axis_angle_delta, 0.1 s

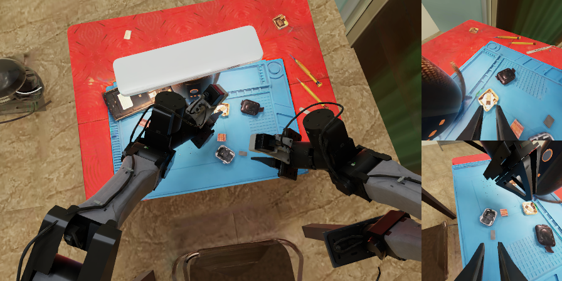R 252 -104 55, 35 70 -62, 91 -42 3, 22. L 374 -38 52, 35 -75 -57, -90 -43 1, 21. Camera 140 37 817, 22 -6 -97, -27 -96 0

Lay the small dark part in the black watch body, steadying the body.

right position: 0.7 0.5 -1.5; rotation: -0.36 0.68 -0.64 3.9
left position: -2.0 4.1 1.8; rotation: 0.68 0.33 0.65 13.8; gripper: 2.2
